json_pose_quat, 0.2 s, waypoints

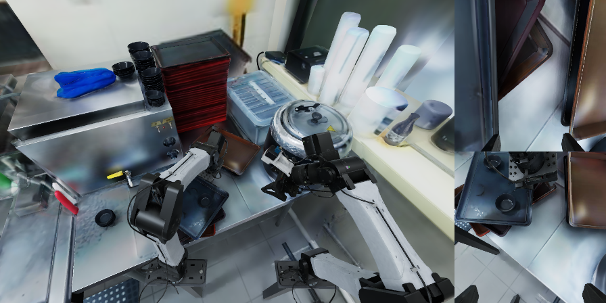R 219 -80 293, 32 62 -72, 89 -46 -1, 86. L 359 123 119, 34 -1 -94, 83 -47 30, 53. Camera -122 64 829, 65 -1 -76, 1 -100 2
{"right": {"position": [0.219, -0.080, 0.293], "rotation": [0.198, -0.794, -0.479, -0.318], "gripper": 0.086}, "left": {"position": [0.359, 0.123, 0.119], "rotation": [0.094, 0.844, 0.508, 0.145], "gripper": 0.053}}

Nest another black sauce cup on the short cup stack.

{"right": {"gripper": 0.087}, "left": {"position": [0.309, 0.135, 0.129], "rotation": [0.048, 0.858, 0.507, 0.075], "gripper": 0.067}}
